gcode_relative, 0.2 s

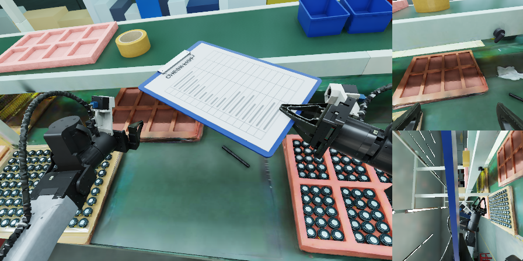R 298 -81 411, 53 85 6, 3 5 -100, 5. L 375 318 298, 95 -10 -29, -13 -99 -7, 92. Camera -1 5 708, 63 19 -75, 12 -98 -15

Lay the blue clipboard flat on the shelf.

T1 G91 G1 X26.7 Y10.5 Z-1.7 A0.2 B0.8 C-8.3 S0.0
T2 G91 G1 X-0.4 Y-0.3 Z0.1 A-0.1 B0.2 C0.0 S92.8
